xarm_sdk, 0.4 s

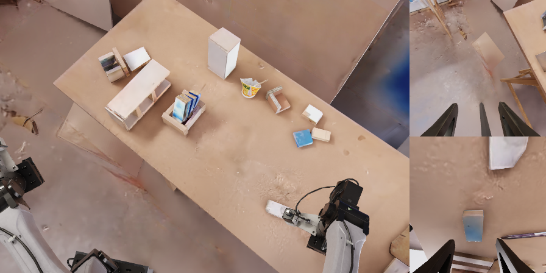R 205 -323 66, -7 -16 -98, 96 -27 -2, 57. L 191 460 205, 43 36 -83, 65 -76 0, 57. Camera 56 -29 1060, 35 7 -93, 20 -98 0
right.set_servo_cartesian([205.0, -322.8, 66.0, -178.7, 10.2, 74.8])
right.set_gripper_position(531)
left.set_servo_cartesian([190.8, 460.2, 204.6, 179.7, -34.2, 40.4])
left.set_gripper_position(523)

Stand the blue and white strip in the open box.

right.set_servo_cartesian([199.0, -320.7, 31.0, -178.8, 10.3, 74.7])
right.set_gripper_position(524)
left.set_servo_cartesian([190.8, 460.2, 204.6, 179.7, -34.2, 40.3])
left.set_gripper_position(530)
